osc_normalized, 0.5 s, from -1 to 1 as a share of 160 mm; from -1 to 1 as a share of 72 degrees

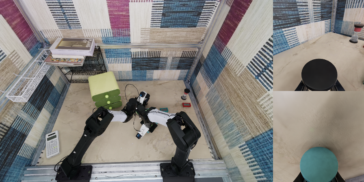R 262 -161 23, 11 -12 -99, 72 70 -1, 35. L 486 -155 85, 73 -67 -13, -68 -73 -4, 34. Camera -109 -60 904, 63 -2 -78, -3 -100 0

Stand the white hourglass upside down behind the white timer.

[0.000, 0.000, 0.000, 0.000, 0.000, 0.000, 1.00, -0.003, 0.001, -0.167, 0.010, 0.010, -0.003, 1.00]
